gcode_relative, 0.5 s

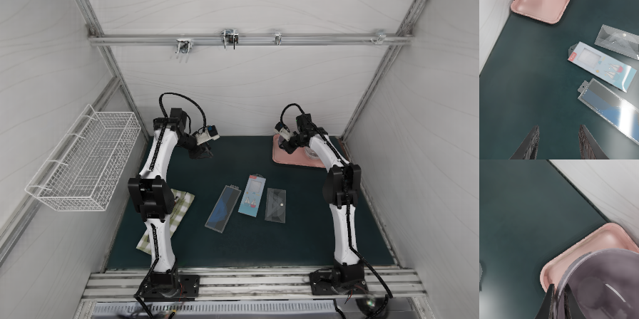R 586 -164 121, 46 43 -78, 75 -66 8, 9. L 459 180 225, 21 -61 -76, -96 -26 -6, 39. Camera -125 60 886, 63 -1 -77, -1 -100 0

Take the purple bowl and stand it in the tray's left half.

T1 G91 G1 X4.0 Y-3.2 Z-20.1 A-0.2 B-0.1 C-0.9 S0.0
T2 G91 G1 X0.0 Y0.0 Z0.0 A0.0 B0.0 C0.0 S39.9
